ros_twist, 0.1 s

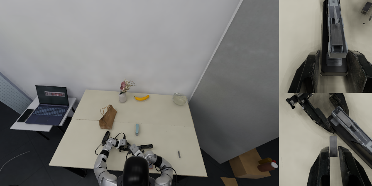R 232 37 54, 45 48 -75, 73 -68 1, 8. L 282 73 9, -1 -86 -51, -100 1 1, 31. Camera -59 -4 1057, 68 2 -74, 5 -100 2

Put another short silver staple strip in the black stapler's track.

right_twist: {linear: {x: 0.011, y: -0.001, z: 0.011}, angular: {x: -0.02, y: 0.08, z: 0.37}}
right_gripper: {position: 0.000}
left_twist: {linear: {x: 0.000, y: 0.000, z: 0.000}, angular: {x: 0.00, y: 0.00, z: 0.00}}
left_gripper: {position: 0.000}
